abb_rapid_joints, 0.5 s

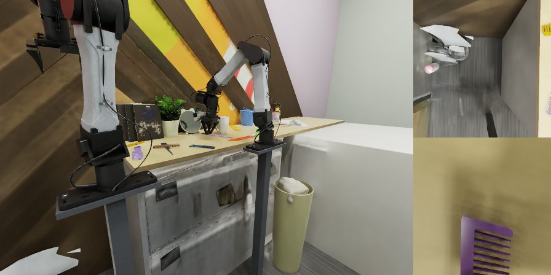R joints 14 97 56 -40 0 -1, 308 -231 39, 16 4 -99, 26 -97 0, 29. L joints 13 77 97 -84 6 12, 273 358 309, 44 0 -90, 0 -100 0, 92. Camera -448 375 230, 77 -60 -22, -62 -79 -1
T_ROB_R: MoveAbsJ [14.2,97.1,56.5,-39.8,-0.3,-1.0], vmax, fine, tool0;
T_ROB_R: g_MoveTo 29.1;
T_ROB_L: MoveAbsJ [13.5,77.2,97.2,-84.3,6.0,12.0], vmax, fine, tool0;
T_ROB_L: g_MoveTo 92.2;

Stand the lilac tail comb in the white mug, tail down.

T_ROB_R: MoveAbsJ [4.9,65.7,53.5,-33.7,1.8,0.7], vmax, fine, tool0;
T_ROB_R: g_MoveTo 0.0;
